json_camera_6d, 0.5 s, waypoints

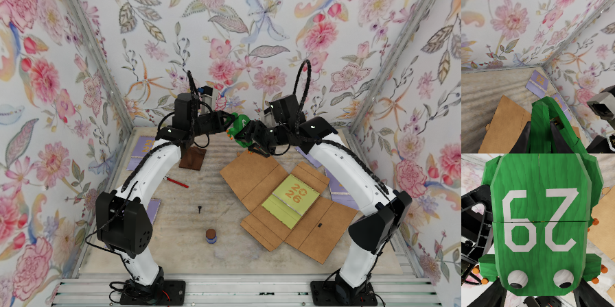R 45 -36 752, -70 11 71, 66 49 57, 64. L -1 -118 789, 75 -27 61, 63 1 -77, 17. Camera 878, 1 -64 -77
{"right": {"position": [0.045, -0.036, 0.752], "rotation": [0.282, -0.867, 0.411, 0.661, 0.486, 0.572], "gripper": 0.064}, "left": {"position": [-0.001, -0.118, 0.789], "rotation": [-0.201, -0.963, -0.181, 0.633, 0.013, -0.774], "gripper": 0.017}}

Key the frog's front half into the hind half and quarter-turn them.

{"right": {"position": [0.045, -0.020, 0.758], "rotation": [0.283, -0.838, 0.467, 0.660, 0.523, 0.539], "gripper": 0.024}, "left": {"position": [-0.003, -0.108, 0.799], "rotation": [-0.185, -0.968, -0.167, 0.658, 0.004, -0.753], "gripper": 0.000}}
